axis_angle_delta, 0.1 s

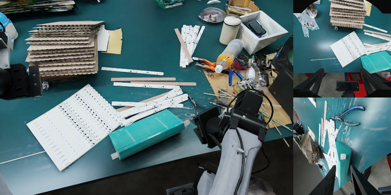R 182 -216 111, 62 24 -75, -73 -18 -66, 35. L 274 231 310, 49 0 -87, -2 -100 -1, 92. Camera -108 7 717, 57 -13 -81, -23 -97 -1

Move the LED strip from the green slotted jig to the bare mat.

right position: 0.4 0.1 0.2; rotation: 0.23 -0.67 -0.71 1.7; gripper: 3.5
